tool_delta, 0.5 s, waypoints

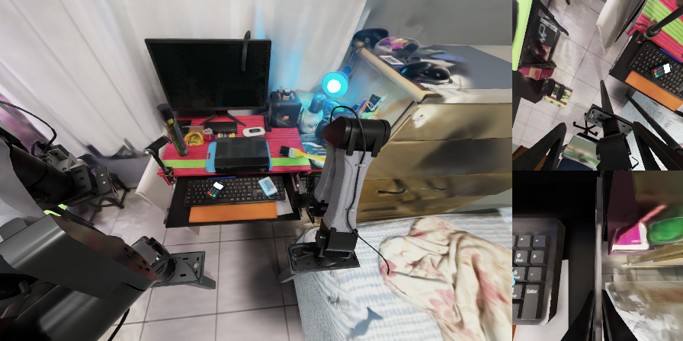R 215 667 370, -7 79 61, 100 1 9, 11. L -365 364 173, -10 98 14, 82 0 57, 92. Camera 570, 3 79 61, 100 -4 0

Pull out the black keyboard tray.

R442500471500470500492
